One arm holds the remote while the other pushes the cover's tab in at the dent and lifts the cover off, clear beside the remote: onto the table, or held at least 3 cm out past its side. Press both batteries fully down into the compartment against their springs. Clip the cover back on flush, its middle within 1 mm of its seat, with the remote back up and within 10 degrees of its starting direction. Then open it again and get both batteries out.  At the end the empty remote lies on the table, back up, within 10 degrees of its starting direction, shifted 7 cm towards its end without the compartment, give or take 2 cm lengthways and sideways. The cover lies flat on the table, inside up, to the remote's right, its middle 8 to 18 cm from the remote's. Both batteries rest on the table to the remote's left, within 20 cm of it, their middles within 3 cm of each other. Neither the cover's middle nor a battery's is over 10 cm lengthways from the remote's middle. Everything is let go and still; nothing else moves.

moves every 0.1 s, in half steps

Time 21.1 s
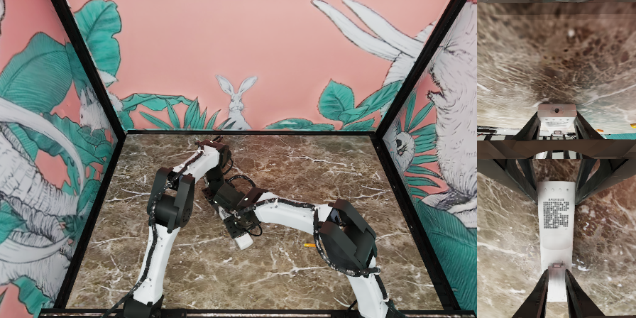C551 R500715347487597520586501550024 L488720367518592466586502551048

R502500499499500498494 L494516506
R503500501499500498495 L496516506
R502500499499500498495 L494516506
R502500499499500498506 L494516506
L494516506
L494516506
L494516506
L496516506
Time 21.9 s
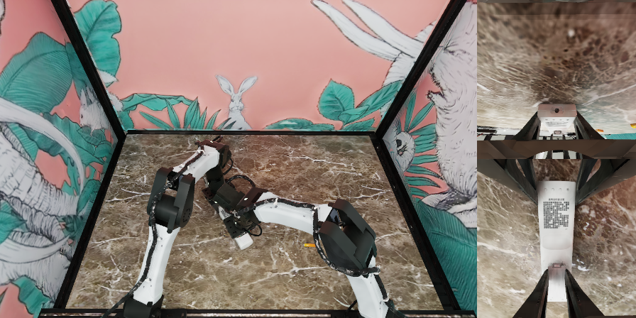C551 R500715347487597520586501551024 L488720367518592466586502551048

L494516506
L494516506
L494516506
L494516506
L494516506
L494516506
L494516506
L496516506
L496516506
R501496502500500500509 L494516506
R501494502 L494516506
R498492505 L494516506
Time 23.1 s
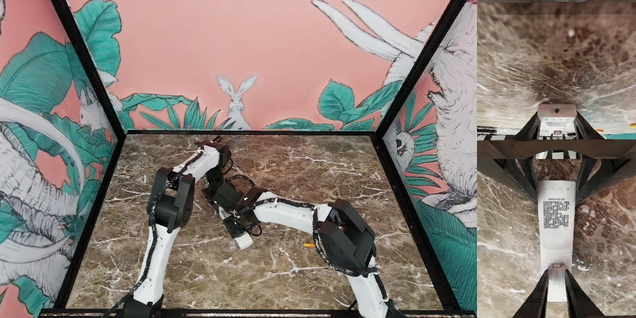C551 R500715347488597519586501551024 L488720367518592466586502551048

R497492510 L494516506
R496490512 L496516506
R493490515 L494516506
R491490516 L494516506
